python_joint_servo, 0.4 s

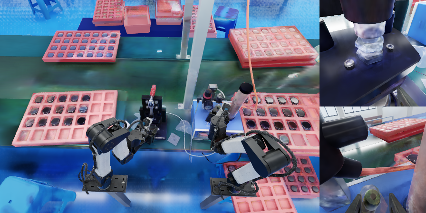R joints 26 86 19 56 43 16, 360 -263 146, 94 -31 -15, -33 -94 -14, 38. L joints -41 107 11 78 -11 -4, 291 97 54, 83 -47 -30, -49 -87 1, 62. Camera -196 35 978, 56 2 -83, 3 -100 0
right.servo_j([0.454, 1.500, 0.326, 0.974, 0.757, 0.279])
right.gripper.move(0.038)
left.servo_j([-0.716, 1.863, 0.195, 1.354, -0.192, -0.072])
left.gripper.move(0.062)

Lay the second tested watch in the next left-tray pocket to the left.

right.servo_j([0.437, 1.532, 0.337, 1.034, 0.733, 0.257])
right.gripper.move(0.037)
left.servo_j([-0.716, 1.910, 0.197, 1.370, -0.202, -0.074])
left.gripper.move(0.064)
